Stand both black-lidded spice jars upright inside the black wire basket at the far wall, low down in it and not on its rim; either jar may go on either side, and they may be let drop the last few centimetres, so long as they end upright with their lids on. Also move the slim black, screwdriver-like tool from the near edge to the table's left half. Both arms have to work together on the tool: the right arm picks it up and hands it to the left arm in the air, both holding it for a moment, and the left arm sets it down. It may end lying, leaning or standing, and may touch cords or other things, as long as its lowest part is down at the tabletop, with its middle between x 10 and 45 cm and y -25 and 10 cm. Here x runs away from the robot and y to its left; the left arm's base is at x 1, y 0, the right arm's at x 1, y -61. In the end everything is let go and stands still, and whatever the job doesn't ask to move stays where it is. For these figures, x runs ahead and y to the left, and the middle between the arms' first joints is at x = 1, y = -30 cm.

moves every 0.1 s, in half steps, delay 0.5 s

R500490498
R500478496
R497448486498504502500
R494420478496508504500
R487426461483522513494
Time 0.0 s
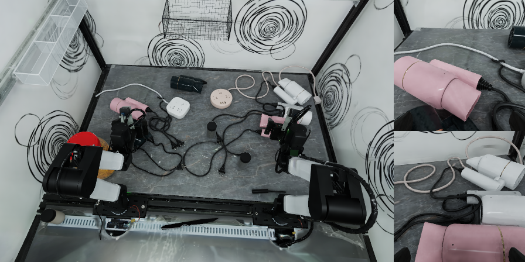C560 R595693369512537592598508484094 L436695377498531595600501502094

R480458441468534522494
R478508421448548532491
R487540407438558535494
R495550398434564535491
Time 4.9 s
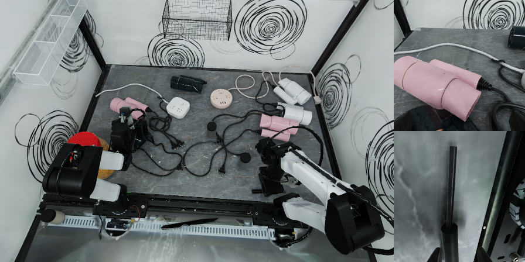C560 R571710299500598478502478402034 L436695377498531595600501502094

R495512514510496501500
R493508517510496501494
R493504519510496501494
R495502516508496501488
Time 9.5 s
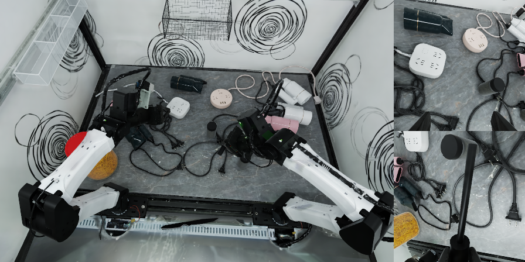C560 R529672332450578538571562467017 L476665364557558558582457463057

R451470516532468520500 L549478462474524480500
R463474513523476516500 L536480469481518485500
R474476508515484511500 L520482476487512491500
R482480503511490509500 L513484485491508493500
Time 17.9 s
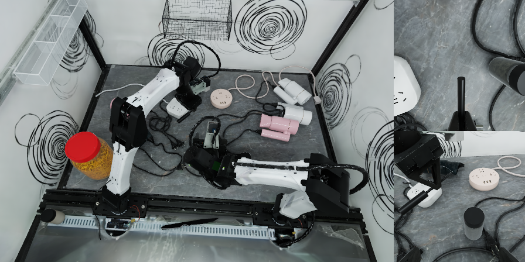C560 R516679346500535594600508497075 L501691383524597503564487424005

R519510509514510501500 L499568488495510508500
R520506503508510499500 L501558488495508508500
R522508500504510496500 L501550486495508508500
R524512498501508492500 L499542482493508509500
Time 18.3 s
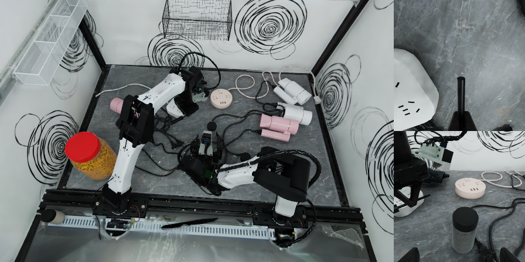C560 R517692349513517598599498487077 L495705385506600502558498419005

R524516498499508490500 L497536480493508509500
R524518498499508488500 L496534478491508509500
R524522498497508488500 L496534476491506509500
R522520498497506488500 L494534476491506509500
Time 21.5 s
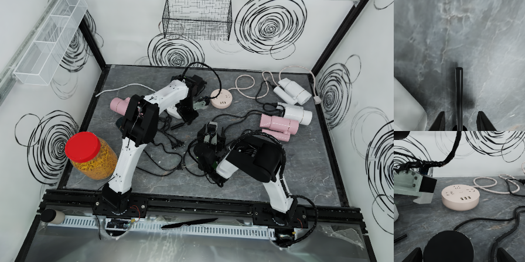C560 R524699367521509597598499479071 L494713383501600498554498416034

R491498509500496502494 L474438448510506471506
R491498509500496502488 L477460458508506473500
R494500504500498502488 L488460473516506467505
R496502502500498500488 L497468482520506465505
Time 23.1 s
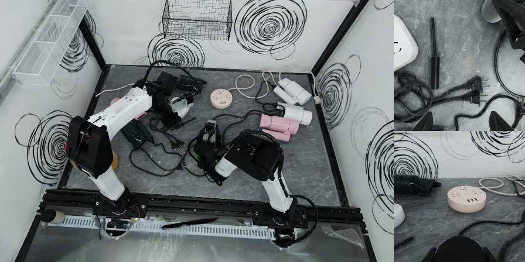C560 R522699369518509598598500482042 L483687364529595512550495414055

L511488507507504489500
L509492507505504492500
L509494507503504492500
L509492507503504492500
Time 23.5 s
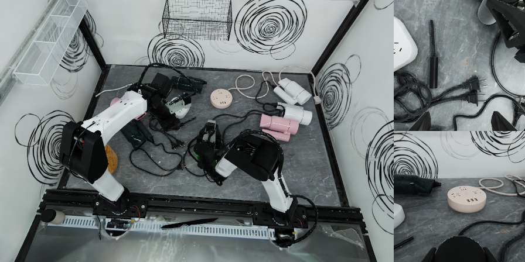C560 R522699369518509598598500482042 L482686362533593514550495413059

L507494508504502494500
L506494506
L504496502
hold
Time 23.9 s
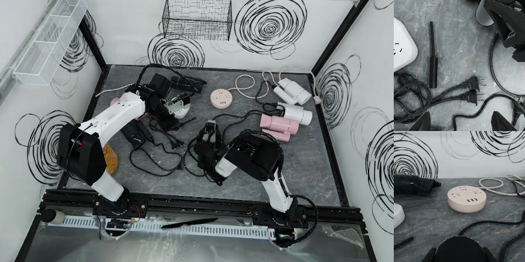C560 R522699369518509598598500482042 L482685362535592515549495413059

hold
hold
hold
hold
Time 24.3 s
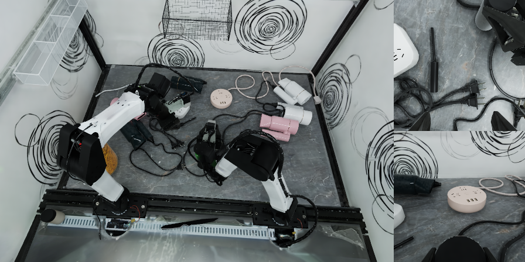C560 R522699369518509598598500482042 L483684363538591515548495412059

R500488500
R502478500
R502446500
R502416500
R504376502
R504354506502500504500
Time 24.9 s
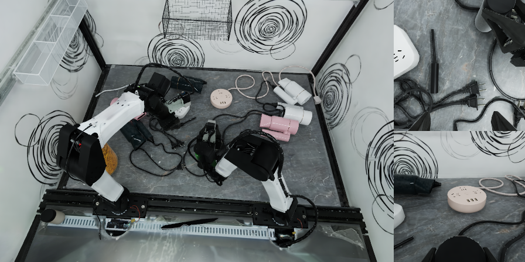C560 R522699369518509598598500482042 L483684363539591516548495412059

R510346521502494500500
R515348535500490496500
R522362555497482492500
R521370567497474490500
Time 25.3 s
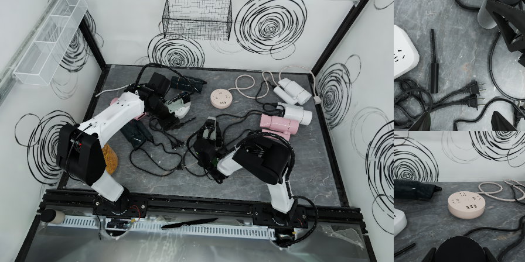C560 R522691368517509598599499483042 L483684363539591516548495412059

R520376579497466488500 L505500492502500496500
R516378583499460490500 L513500483503500492500
R510376585501456492500 L533494460509502481505
R506374584501452492500 L556486444514504469505
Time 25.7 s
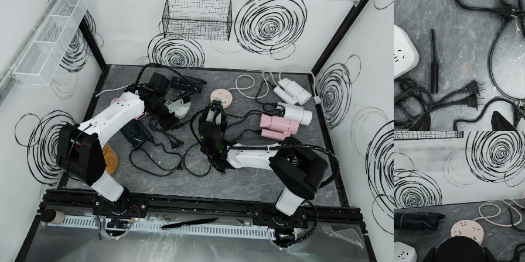C560 R525664373516506599599505484042 L483684363539591516548495412059

R502372580502450494500 L586478418521506454508
R502372578504450494500 L606472408526506442506
R493396573502454494500 L624470409529504434508
R487426569497456492500 L637468420531502428505
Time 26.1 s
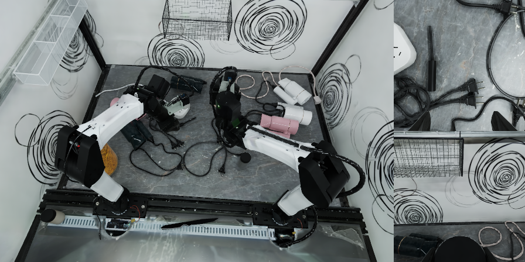C560 R533643387506506600600503493042 L483685361539591516548495412060

R480458558493462492500 L646474441531498424505
R479470548493466492500 L649474459532494421500
R480480533496474494500 L651476481532492421500
R482484523498480496500 L654472495532490421500
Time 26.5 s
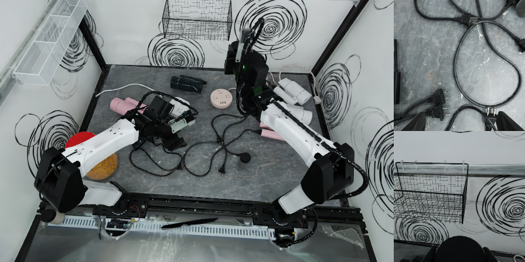C560 R540618400489500599599503511042 L492686343555581519541494409070

R483494515498486498500 L641464512531488426500
R485500511500490500500 L629456515531490428500
R489500511 L608446518527490432500
R491498511 L588442520522492440500
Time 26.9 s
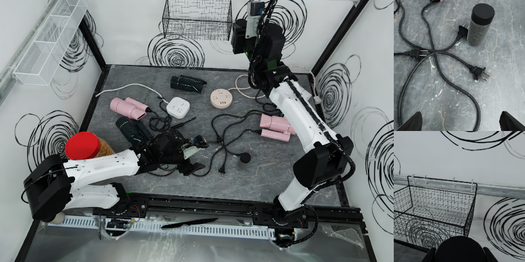C560 R541607410475502597597501525042 L511692326576561521531494405075

R493496511 L568432521518492449500
R495494510 L553432518515492457500
R495492510506500502500 L533444514510494467500
R496486506506500502500 L521460511506494477500
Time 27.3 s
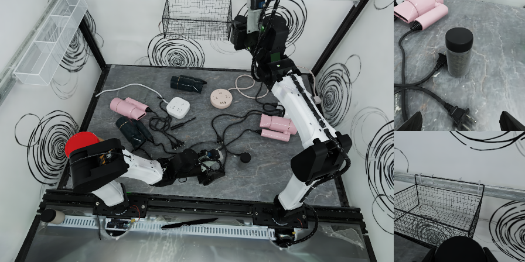C560 R540606411469505595595500531042 L530700322587542525528497404075

R498482502508500501500 L515472511505494484500
R500480498508500501500 L513480509503496488500
R500486498 L513486509501496490500
R500494498 L513490507501496492500
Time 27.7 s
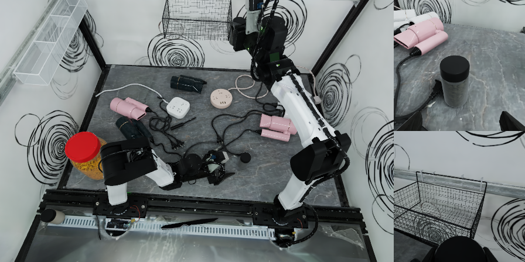C560 R540608412468507594595500532042 L538697323593524528529499404075

L511492507502496494500
L506492504
L502494502
R502504498
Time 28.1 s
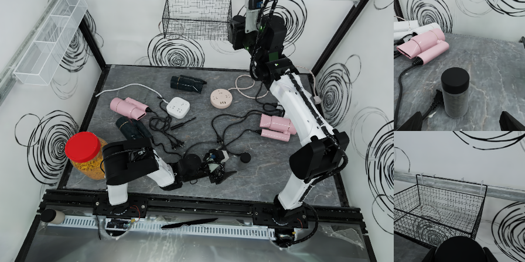C560 R539607412468504595595500532042 L539694324594519529530499405075

hold
hold
hold
hold
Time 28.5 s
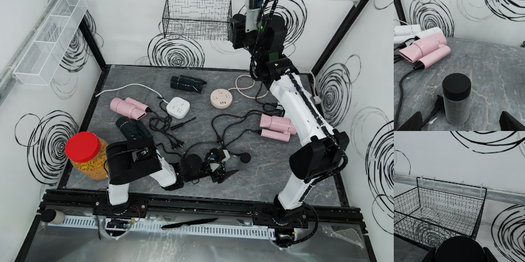C560 R539606413468503595595500532042 L541693324594516531531499405075

hold
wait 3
R500496498
R500496498
R500492500502500502500 L508506503
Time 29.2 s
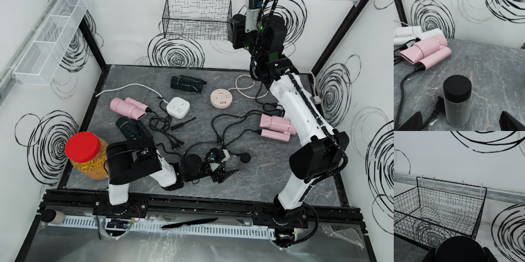C560 R539606413468503595595500532042 L541693325594515531532499405075

R498486504506500504500 L515512509
R495472516517500507500 L533520518
R494456527527500510500 L546526525
R488446551537502511500 L552522526
R481446574539502513500 L552518524
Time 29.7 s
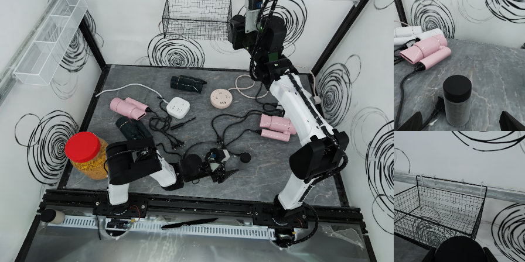C560 R539607413468503595595500532042 L541693325594515531532499405075

R483464565531502510500 L531512518
R481478572521500509500 L523512514500502502494
R479480574514502505500 L519514513498502502494
R484476559512502505500 L515514511
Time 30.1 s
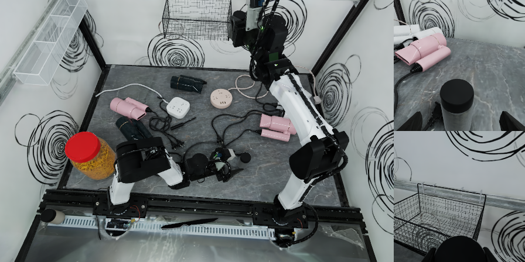C560 R539601414468493594595500532042 L548696327594515531532499405075

R484502559 L511512511
R483526563 L507510510
R481552570488500497500 L505508508
R481588568475500494500 L501508508
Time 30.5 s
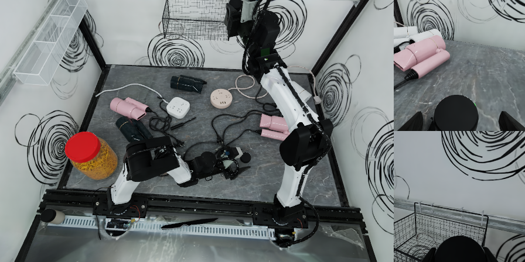C560 R536598424468481593595500532042 L554697329594514531531499405072

R484600555471502492500 L496510506
R487598545471502492500 L496510506498500502494
R491584537475502492500 L496508506498500502494
R490572531479500493500 L496508506498500502488
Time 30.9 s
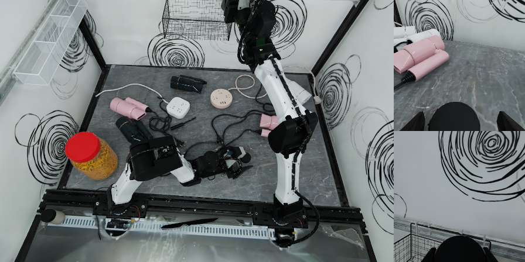C560 R534591431469472591595499532042 L556697330594514531531499405070

R490570531482500495500 L496506506500500502488
R490568531484500495500 L498506504500500502488
R492564529486500495500 L498504500500500502488
R492560527486500495500 L500502498500500500488
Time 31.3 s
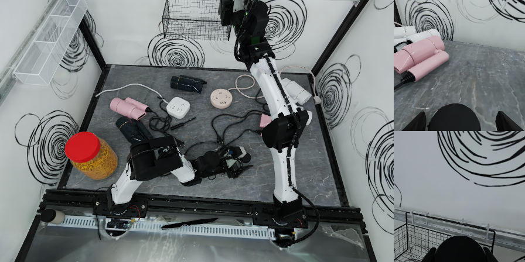C560 R532599437468481593595500532042 L556697330594514531531499405066

R492558525486500497500 L500500500500500500488
R494558527486502497500 L500500500500500500488
R492556525488502497500 L500500498500500500488
R494550523490500497500 L500500500500500500494
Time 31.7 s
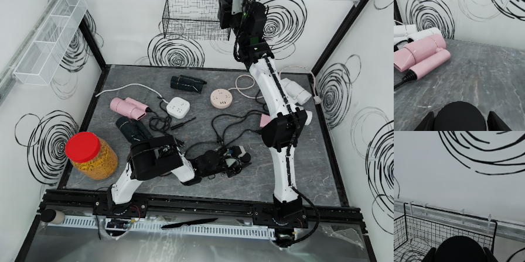C560 R531604438468486594595500532042 L556698331594515531531498405049

R493544521490500497500 L500500500500500500494
R493542521492500497500 L500500500500500500494
R495540520492502499500 L500500500500500500504
R495540518492502499500
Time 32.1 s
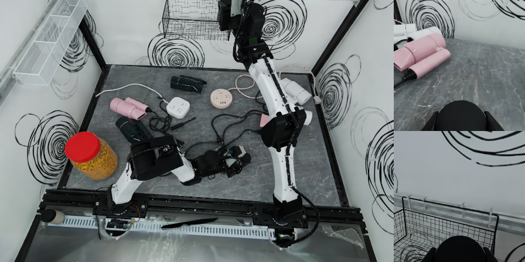C560 R531607439468490594595500532042 L556698331594515531531498405042

R495538518492502499500
R495534516492500499500
R497526512
R498510504
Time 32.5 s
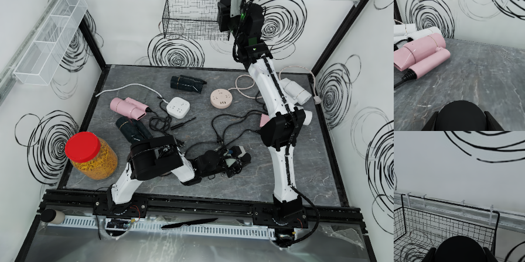C560 R531608440468491594595500532042 L556698331594515531531498405042

R502494496
R502492496
R502492496
R502492496
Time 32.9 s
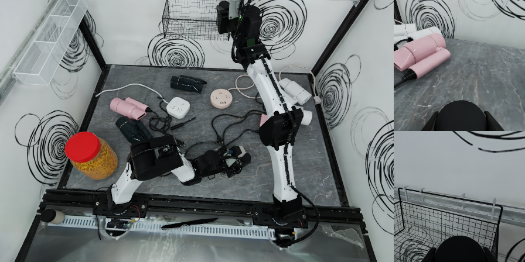C560 R530613442468494594595500532042 L556698331594515531531498405042

R500492496
R500492496
R502492498
R502494498
R500492498
R502492498
R502492498502500500514
R500494498502500500513
R502494498502500500509
R502494498
R502494498
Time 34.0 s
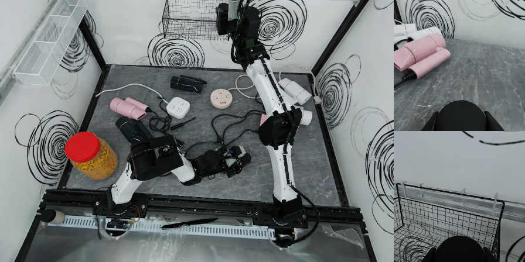C560 R530614442468496595595500532042 L556698331594515531531498405042

R502496498
R502490494 L500488500
R503482492504502500500 L500476500
R507462481506500502500 L500442500
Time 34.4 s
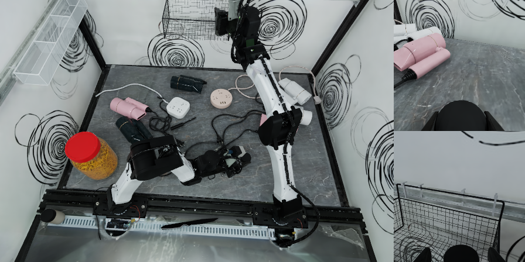C560 R530614442468495595595500532054 L556698331594515531531498405042

R510440471510500503500 L498410498
R515428453510500503500 L489358509502498496500
R520424438508500501500 L479318520503494492500
R521446430 L449316550505486490500
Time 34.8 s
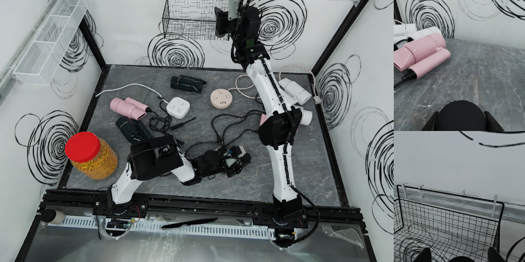C560 R530613442468495595595500532054 L556698331594515531531498405042

R521466430500500500500 L425332574505478492500
R521492434494500498500 L398374594504470496500
R520506440492500497500 L389402598504468498500
R515514455492500497500 L383412597504466498500
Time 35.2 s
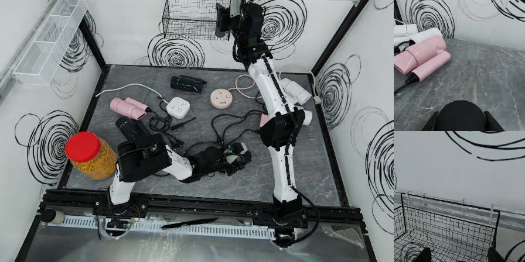C560 R531607438468492594595500532054 L555690331593519531532498405042

R512514467494500498500 L379412595504466498500
R505512486 L378410593506468498500
R502516498 L380402593506468496500
R500518504 L388392594508470495500
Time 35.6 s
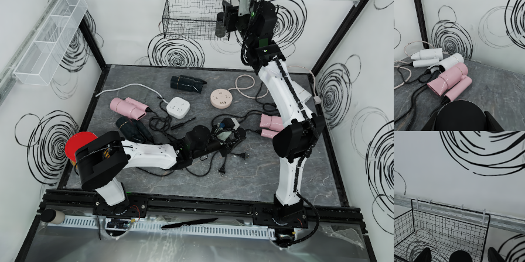C560 R535599426468491594595500532054 L543665343590513542543498410042

R500520504 L392376594512470493500
R500520504 L396368592514470493500
R500514502 L396366590514470493500
R500504500 L400366589514470493500
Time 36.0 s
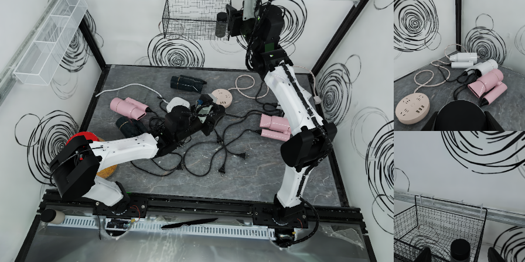C560 R537599420468492594595500532054 L524655361579514560561498420042

L400368591514470495500
L408378593510470495500
L413392595506470498500
L424404586506472498500
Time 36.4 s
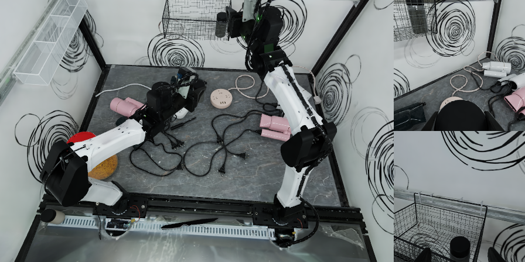C560 R537601421468494595595500532054 L506642380566513574575498434042

L429410575506472498500
L440422558504476498500
L447430546504478498500
L458442529506484498500
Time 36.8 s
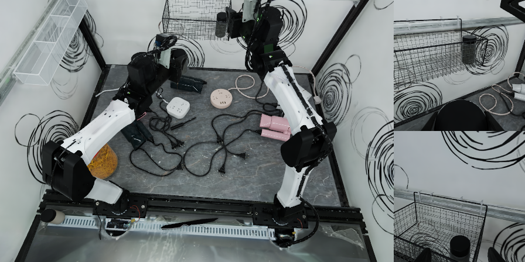C560 R537601421468494595595500532054 L490622397551506586586499449042

L467454518506486498500
L478464506506490498500
L486466499506492498500
L488466495508494497500
